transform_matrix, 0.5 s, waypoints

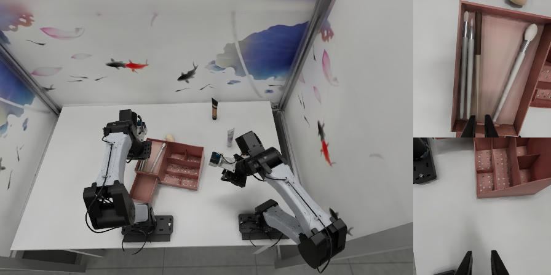R 136 -73 177, 9 56 -82, 96 -26 -7, 21. L 237 243 149, 12 -4 -99, -6 -100 4, 11. Camera -191 -20 990, 52 1 -85, -2 -100 -2
right matrix: 0.252 0.964 0.087 0.136 0.785 -0.256 0.564 -0.073 0.566 -0.074 -0.821 0.177; gripper: 0.021
left matrix: 0.991 -0.058 0.124 0.237 -0.052 -0.998 -0.045 0.243 0.127 0.038 -0.991 0.149; gripper: 0.011

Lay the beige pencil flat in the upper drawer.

right matrix: 0.161 0.978 0.132 0.136 0.752 -0.208 0.626 -0.075 0.640 -0.002 -0.769 0.205; gripper: 0.022
left matrix: 0.984 -0.079 0.159 0.255 -0.077 -0.997 -0.019 0.242 0.160 0.007 -0.987 0.143; gripper: 0.012
